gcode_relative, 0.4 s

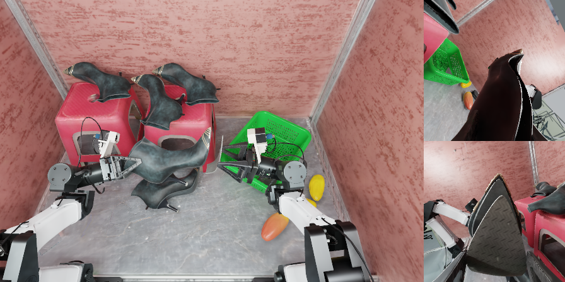R 278 -107 329, 16 97 17, 96 -11 -27, 65. L 277 132 302, 23 -97 12, -53 -2 85, 44. Camera -121 -69 891, 63 -1 -78, 0 -100 1

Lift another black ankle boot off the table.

T1 G91 G1 X3.4 Y8.1 Z1.7 A0.1 B0.2 C-0.2 S60.8
T2 G91 G1 X0.0 Y0.0 Z0.0 A0.0 B0.0 C0.0 S0.0
